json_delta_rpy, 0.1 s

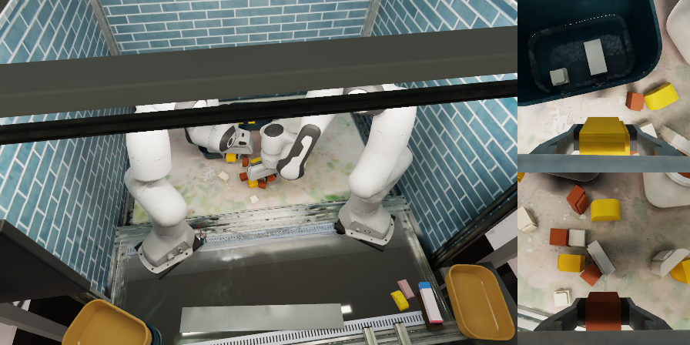R 202 -35 88, 0 2 -100, 27 -96 -2, 31. L 337 120 89, 1 0 -100, -19 -98 0, 42. Camera -571 113 1191, 59 -8 -81, -13 -99 0

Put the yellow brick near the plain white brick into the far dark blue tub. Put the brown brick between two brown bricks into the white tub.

{"right": {"position": {"x": 24.7, "y": -4.1, "z": -0.1}, "rotation": {"roll": 0.0, "pitch": -0.1, "yaw": 0.4}, "grip": 0.33}, "left": {"position": {"x": 27.5, "y": -6.7, "z": 0.0}, "rotation": {"roll": -0.1, "pitch": 0.0, "yaw": 0.5}, "grip": 0.47}}
